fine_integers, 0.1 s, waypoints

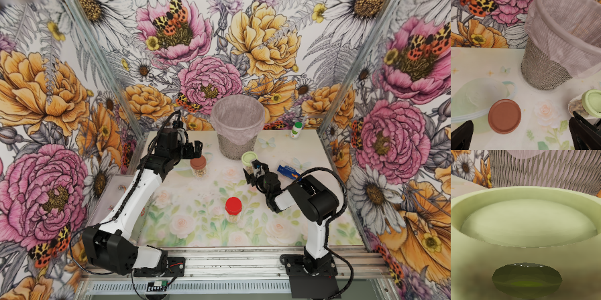R 427 -98 88, 90 39 -19, 42 -89 17, 81. L 407 181 289, 78 -29 -56, -19 -95 24, 95. Camera -109 30 909, 62 1 -78, -1 -100 -1
42732,-9819,8757,-22164,-6641,-18961,8055,40729,18125,28941,25333,-904,12821,9540

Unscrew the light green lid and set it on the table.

42197,-7487,15699,-21176,-8849,-21516,6486,39326,14647,30836,25259,-1508,10399,9540
